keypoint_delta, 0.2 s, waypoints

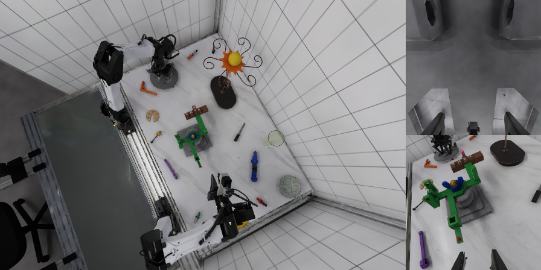R 54 768 -52, -20 51 84, 96 25 8, 27. L -241 959 536, -3 100 -8, 94 0 -34, 60. Camera 976, 0 98 17, 100 0 0

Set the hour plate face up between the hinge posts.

R500500500504501500496499500 L500501500495499502503499499
